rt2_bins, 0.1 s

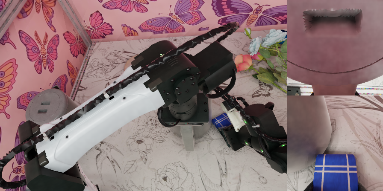R 297 -68 21, 55 47 -69, 58 -81 -9, 51. L 228 47 216, 17 0 -98, 4 -100 0, 34. Camera -2 4 700, 50 27 -82, 14 -96 -23

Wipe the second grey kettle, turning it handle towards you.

0 131 119 130 127 126 123 226 127 130 128 130 129 129 255
